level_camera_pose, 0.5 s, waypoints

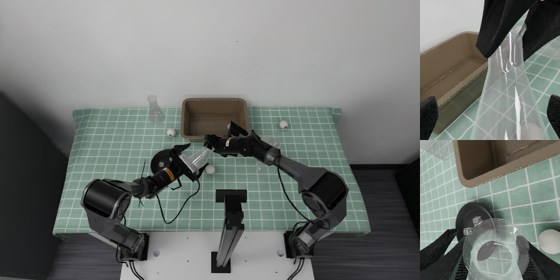R 7 842 488, -53 75 39, 77 62 -15, 42. L -50 868 462, 68 25 69, 66 19 -72, 98. Camera 1013, 0 85 52, 100 0 0
R502710372447575539577562485042 L488717365568525569566519428098

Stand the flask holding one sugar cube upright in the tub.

R512695404457571555590541518000 L472716380546536581580523444095
